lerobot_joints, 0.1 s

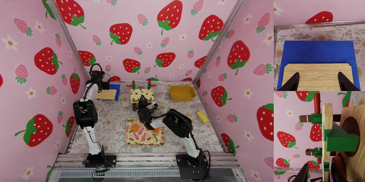R joints 53 125 61 68 52 88, 417 16 160, 100 0 5, 5 3 -100, 42. L joints 6 120 106 -37 7 9, 552 346 163, 63 -6 -77, -9 -100 0, 71. Camera -116 63 893, 64 0 -77, -1 -100 0
{"right_j1.pos": 52.5, "right_j2.pos": 125.1, "right_j3.pos": 61.3, "right_j4.pos": 67.9, "right_j5.pos": 52.0, "right_j6.pos": 88.2, "right_grip.pos": 44, "left_j1.pos": 6.4, "left_j2.pos": 120.1, "left_j3.pos": 105.9, "left_j4.pos": -37.2, "left_j5.pos": 6.8, "left_j6.pos": 8.8, "left_grip.pos": 74}

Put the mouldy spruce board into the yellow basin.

{"right_j1.pos": 52.6, "right_j2.pos": 125.9, "right_j3.pos": 61.5, "right_j4.pos": 66.8, "right_j5.pos": 51.5, "right_j6.pos": 88.1, "right_grip.pos": 44, "left_j1.pos": 6.4, "left_j2.pos": 120.1, "left_j3.pos": 105.9, "left_j4.pos": -37.2, "left_j5.pos": 6.8, "left_j6.pos": 8.8, "left_grip.pos": 74}
